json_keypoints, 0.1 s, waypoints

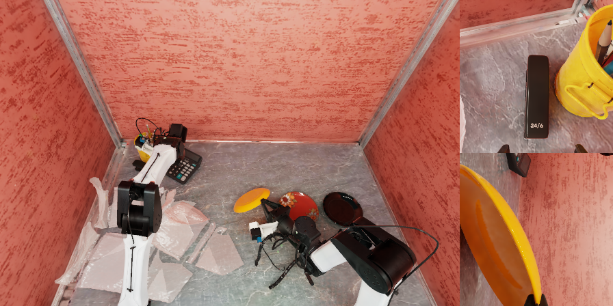R 362 -66 112, 82 56 -9, 7 6 100, 3. L 547 355 103, 34 65 -68, 93 -35 13, 44. Camera -64 66 870, 65 -1 -76, 0 -100 2
{"right": {"points": [263.6, -133.7, 123.1, 361.3, -66.8, 100.9, 362.9, -65.5, 123.9]}, "left": {"points": [505.8, 277.1, 185.1, 576.5, 343.2, 107.2, 517.2, 365.9, 99.0]}}

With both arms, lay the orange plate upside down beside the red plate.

{"right": {"points": [264.3, -134.5, 120.2, 361.7, -66.9, 98.8, 363.2, -65.8, 118.7]}, "left": {"points": [507.9, 286.6, 150.4, 576.4, 353.0, 70.9, 516.7, 376.9, 65.5]}}
